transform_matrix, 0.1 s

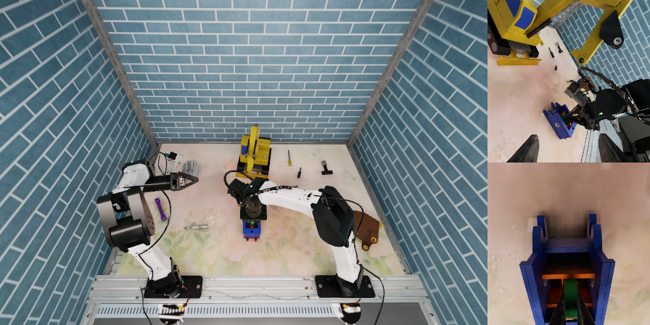R 234 18 65, 3 0 -100, -4 -100 0, 11. L 328 247 217, 27 -94 -23, -49 -33 80, 58. Camera -130 62 874, 64 -1 -77, 0 -100 1
right matrix: 0.999 -0.041 0.034 0.234 -0.041 -0.999 -0.004 0.018 0.034 0.002 -0.999 0.065; gripper: 0.011
left matrix: 0.828 -0.493 0.266 0.328 0.103 -0.333 -0.937 0.247 0.551 0.804 -0.225 0.217; gripper: 0.058

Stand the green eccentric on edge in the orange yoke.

right matrix: 0.999 -0.033 0.033 0.233 -0.033 -0.999 -0.005 0.019 0.033 0.003 -0.999 0.062; gripper: 0.000
left matrix: 0.828 -0.493 0.266 0.328 0.102 -0.335 -0.937 0.247 0.551 0.803 -0.227 0.217
